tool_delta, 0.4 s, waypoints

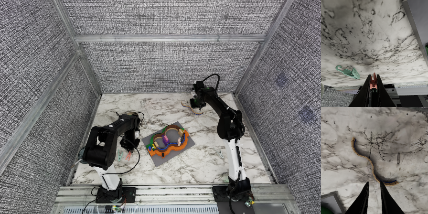R 248 809 675, -6 94 34, 99 0 16, 22. L -183 840 351, -7 96 -27, 96 0 -26, 12. Camera 880, 0 77 64, 100 0 0

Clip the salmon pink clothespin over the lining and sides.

R500500500500500500499 L501500491500503500488
